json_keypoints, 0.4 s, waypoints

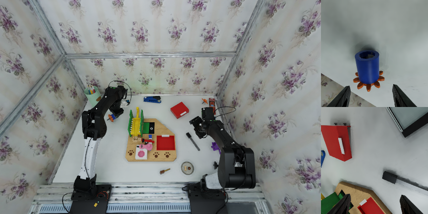R 344 -284 114, 49 17 -86, -70 -52 -50, 72. L 486 271 78, 6 34 -94, -70 -66 -28, 61. Camera -127 -60 887, 64 -1 -77, -1 -100 0
{"right": {"points": [285.1, -303.8, 216.9, 375.7, -260.2, 136.9, 311.9, -307.8, 91.3]}, "left": {"points": [478.9, 230.4, 190.3, 457.7, 244.7, 66.2, 514.5, 297.9, 89.2]}}

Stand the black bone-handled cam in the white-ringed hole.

{"right": {"points": [192.8, -364.1, 225.2, 258.4, -375.1, 115.3, 168.6, -384.7, 100.8]}, "left": {"points": [480.2, 232.2, 192.4, 460.5, 248.0, 68.1, 516.7, 302.4, 93.3]}}
